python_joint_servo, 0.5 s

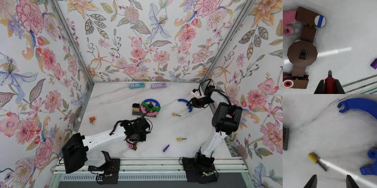R joints -18 115 89 -60 -36 -20, 405 -329 92, 24 54 -81, 14 -84 -52, 39. L joints -58 77 52 -48 3 -54, 141 64 93, 13 -28 -95, -9 -96 27, 13. Camera -128 70 892, 63 -1 -77, -1 -100 0
right.servo_j([-0.309, 2.005, 1.552, -1.041, -0.630, -0.353])
right.gripper.move(0.039)
left.servo_j([-1.012, 1.343, 0.905, -0.831, 0.049, -0.945])
left.gripper.move(0.013)

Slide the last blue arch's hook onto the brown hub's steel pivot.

right.servo_j([-0.290, 2.093, 1.659, -0.967, -0.508, -0.603])
left.servo_j([-0.982, 1.313, 0.947, -1.186, 0.021, -1.048])
left.gripper.move(0.000)
